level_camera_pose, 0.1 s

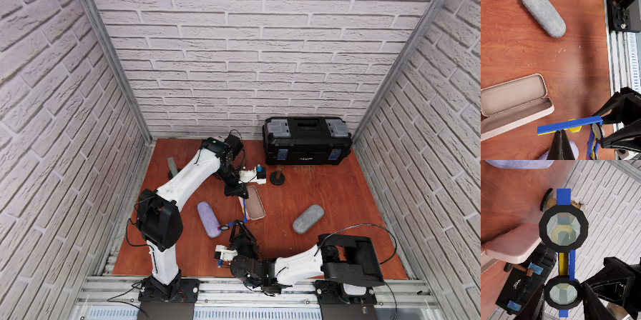R 9 757 304, -22 13 97, -50 -87 1, 37. L 29 693 389, 50 85 -19, -2 -21 -98, 0. Camera 900, 1 78 62, 100 -2 0
R502689326478513597450413501037 L507673347550585481498479402000

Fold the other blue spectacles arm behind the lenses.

R502689326478513597450413501023 L509676347550585481498479402000
